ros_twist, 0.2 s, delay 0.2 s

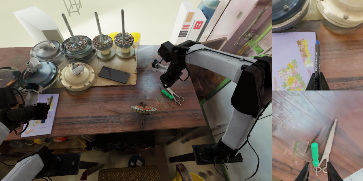R 340 -173 74, 3 1 -100, 65 -76 2, 32. L 237 418 72, 56 -4 -83, -6 -100 1, 9. Camera -26 36 652, 50 -6 -86, -6 -100 4

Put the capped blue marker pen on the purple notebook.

right_twist: {linear: {x: 0.000, y: 0.000, z: 0.000}, angular: {x: 0.01, y: 0.00, z: 0.00}}
right_gripper: {position: 0.031}
left_twist: {linear: {x: -0.002, y: -0.018, z: -0.093}, angular: {x: -0.13, y: 0.00, z: -0.20}}
left_gripper: {position: 0.000}
